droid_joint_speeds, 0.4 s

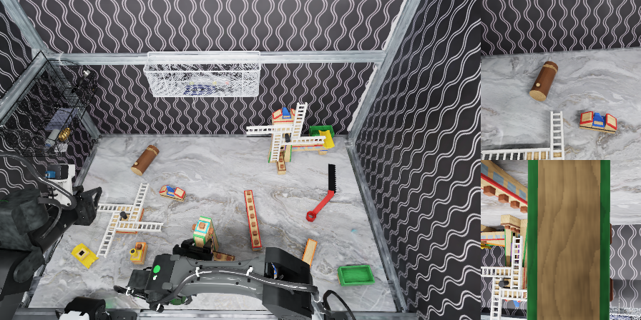R joints 83 110 91 -82 57 -78, 182 5 186, 82 -20 -54, 23 97 -1, 31. L joints 1 42 62 -45 1 0, 251 280 338, 90 -9 -43, -9 -100 1, 45. Camera -101 -108 914, 62 1 -79, 1 -100 -1

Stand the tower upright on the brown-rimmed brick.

[0.00, 0.01, -0.09, 0.10, -0.01, 0.01, 1.00, 0.00, 0.00, 0.00, 0.00, 0.00, 0.00, 0.52]
